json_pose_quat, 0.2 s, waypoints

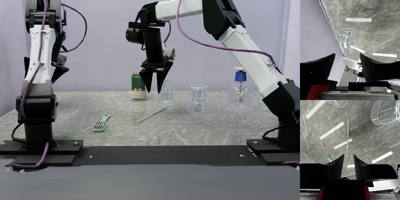R 336 19 97, 27 -13 -95, -44 -90 0, 34. L 397 436 117, -8 34 -94, -7 -94 -33, 86. Camera -705 46 303, 97 -1 -23, -1 -100 0
{"right": {"position": [0.336, 0.019, 0.097], "rotation": [0.035, 0.962, -0.225, 0.148], "gripper": 0.034}, "left": {"position": [0.397, 0.436, 0.117], "rotation": [0.171, -0.984, 0.028, 0.046], "gripper": 0.086}}

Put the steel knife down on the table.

{"right": {"position": [0.339, 0.024, 0.093], "rotation": [0.038, 0.954, -0.247, 0.165]}, "left": {"rotation": [0.170, -0.984, 0.028, 0.046]}}
